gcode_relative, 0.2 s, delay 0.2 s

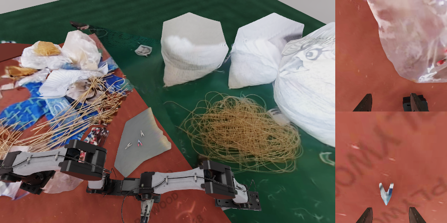R -24 105 45, 0 3 -100, 4 100 3, 44. L -26 540 139, -3 12 -99, 97 -23 -5, 49. Camera -147 28 940, 56 3 -83, 8 -100 2

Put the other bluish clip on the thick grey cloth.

T1 G91 G1 X0.0 Y-0.4 Z0.6 A0.0 B0.0 C0.0 S43.3
T2 G91 G1 X0.0 Y0.0 Z0.0 A0.0 B0.0 C0.0 S49.7
